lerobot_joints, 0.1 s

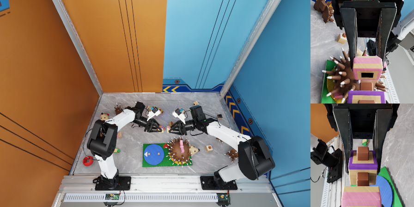R joints 22 86 52 -14 -64 -7, 250 -33 193, -8 94 -33, 80 -13 -58, 31. L joints -21 104 71 -48 76 44, 258 28 189, -31 -92 -24, -80 13 58, 31. Camera -124 56 884, 65 0 -76, 0 -100 -1
{"right_j1.pos": 22.3, "right_j2.pos": 85.6, "right_j3.pos": 51.8, "right_j4.pos": -14.0, "right_j5.pos": -64.5, "right_j6.pos": -7.2, "right_grip.pos": 32, "left_j1.pos": -21.0, "left_j2.pos": 104.4, "left_j3.pos": 71.4, "left_j4.pos": -48.2, "left_j5.pos": 76.1, "left_j6.pos": 43.5, "left_grip.pos": 33}

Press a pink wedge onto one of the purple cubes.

{"right_j1.pos": 23.0, "right_j2.pos": 85.9, "right_j3.pos": 52.1, "right_j4.pos": -12.2, "right_j5.pos": -64.0, "right_j6.pos": -5.7, "right_grip.pos": 0, "left_j1.pos": -20.9, "left_j2.pos": 103.7, "left_j3.pos": 70.8, "left_j4.pos": -47.5, "left_j5.pos": 76.5, "left_j6.pos": 42.5, "left_grip.pos": 0}
